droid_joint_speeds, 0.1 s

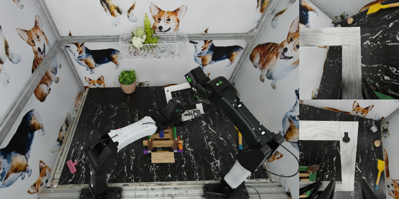R joints 29 96 112 -78 27 17, 365 -189 311, 58 -20 -79, 1 -97 25, 42. L joints -53 106 87 -13 -1 43, 329 -133 219, 52 -66 -55, -80 -15 -58, 29. Camera -130 61 891, 64 -1 -76, -3 -100 -1

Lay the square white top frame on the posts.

[-0.01, 0.00, -0.01, 0.01, 0.00, 0.00, 0.56, 0.00, 0.00, 0.00, 0.00, 0.00, 0.00, 1.00]
